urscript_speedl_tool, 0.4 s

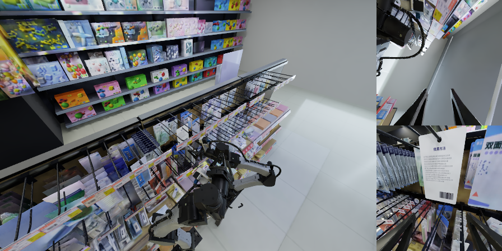R 29 658 582, -87 -4 49, 49 -2 87, 92. L 138 444 322, 31 -12 94, -54 -84 7, 45. Camera 1082, 0 64 77, 100 0 0

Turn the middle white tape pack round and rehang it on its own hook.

speedl(in_tool([-0.003, -0.001, 0.003, 0.00, -0.01, 0.00]), a=5) # right
rq_move(0) # right
speedl(in_tool([0.000, 0.000, 0.000, 0.00, 0.00, 0.00]), a=5) # left
rq_move(132) # left
